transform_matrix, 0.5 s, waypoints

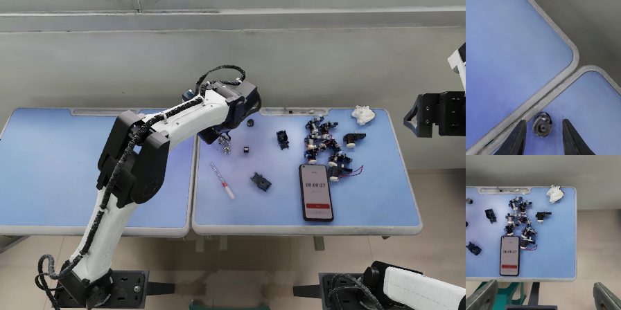R 275 -360 300, 47 -2 -88, -1 -100 1, 94. L 434 90 18, 36 42 -83, 77 -64 1, 36. Camera 2 -1 703, 45 1 -89, 1 -100 0
right matrix: 0.885 -0.015 0.466 0.275 -0.009 -1.000 -0.015 -0.360 0.466 0.009 -0.885 0.300; gripper: 0.094
left matrix: 0.529 0.766 0.364 0.434 0.643 -0.642 0.418 0.090 0.554 0.012 -0.832 0.018; gripper: 0.036

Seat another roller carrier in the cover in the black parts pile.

right matrix: 0.885 -0.015 0.466 0.275 -0.009 -1.000 -0.015 -0.360 0.466 0.009 -0.885 0.301
left matrix: 0.535 0.767 0.355 0.434 0.639 -0.642 0.424 0.092 0.553 0.000 -0.833 0.014; gripper: 0.037
